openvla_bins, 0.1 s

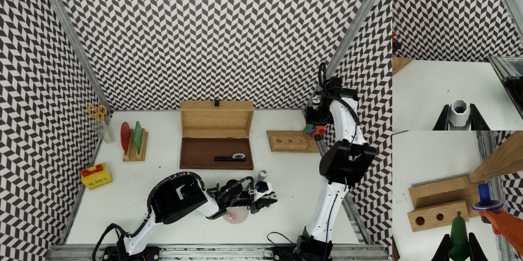R 508 -33 924, 9 34 93, 98 14 -15, 22. L 291 254 794, 99 -1 10, 7 77 -63, 26. Camera 879, -2 -63 -77

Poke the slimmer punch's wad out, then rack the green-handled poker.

128 127 128 128 128 128 0 128 127 127 129 129 127 0
